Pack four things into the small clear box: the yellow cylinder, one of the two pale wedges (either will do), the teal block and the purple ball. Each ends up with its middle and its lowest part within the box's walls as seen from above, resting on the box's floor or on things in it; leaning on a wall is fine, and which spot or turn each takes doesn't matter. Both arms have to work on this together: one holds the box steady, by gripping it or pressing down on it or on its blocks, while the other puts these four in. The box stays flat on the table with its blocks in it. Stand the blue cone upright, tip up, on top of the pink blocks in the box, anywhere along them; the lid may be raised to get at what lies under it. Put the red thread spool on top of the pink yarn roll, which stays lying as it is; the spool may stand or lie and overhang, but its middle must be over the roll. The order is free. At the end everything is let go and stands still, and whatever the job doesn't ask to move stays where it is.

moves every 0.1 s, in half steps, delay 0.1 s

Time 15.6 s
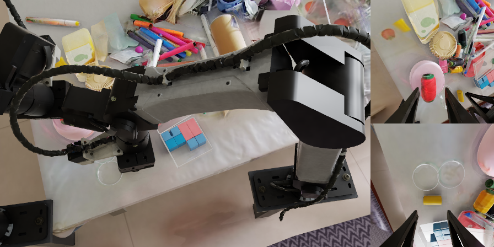C568 R479665293487599501480496598055 L446653317521591537598480494047

R496528499 L491478495494500503500
R498528498 L493480497
R500526498 L491486497
R500524500 L491488497
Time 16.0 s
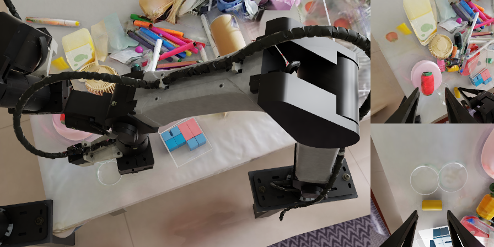C568 R478667293486599501480496598055 L447648318521591536598480494047

R502522500 L492488499
R504522499 L492488499
R504522499 L492488501
R504520499 L492494499
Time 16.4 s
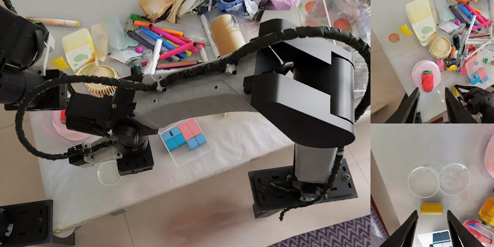C568 R478669293485599502480495598055 L446645318521591536598480495047

R504516499 L492500499
R504512497 L493506497
R506510499 L494506499
R506510499 L494506499
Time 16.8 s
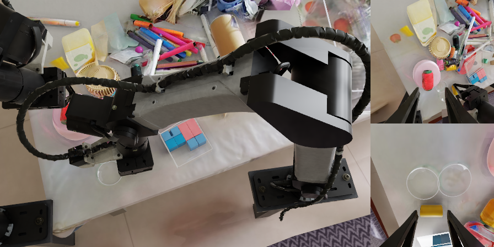C568 R477670293485599502480495598055 L446644318521591536598480495047

R506510499 L494506499
R506508499 L496506499
R502506500 L498506500
L498504500
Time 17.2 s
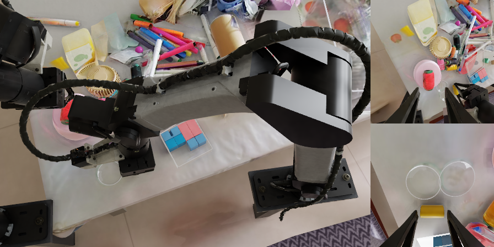C568 R478671293485599501480496598055 L446644318520591536598480494047

L498504500
L500504500
hold
hold
